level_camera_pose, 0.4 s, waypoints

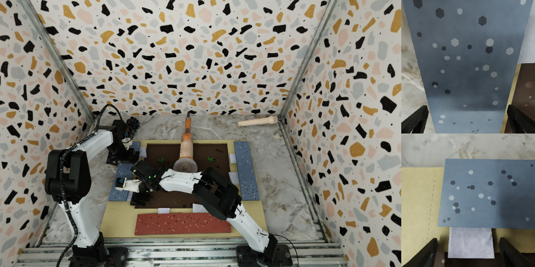R -284 854 354, -65 76 -3, -1 2 100, 73. L -345 837 504, 0 100 5, 100 0 -1, 94. Camera 897, 1 77 64, 100 -1 0
R429713339435576497499502600073 L414709376500600505600500499094

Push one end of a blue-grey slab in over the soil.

R437696341440580499500502600074 L413698377502600505600498499085
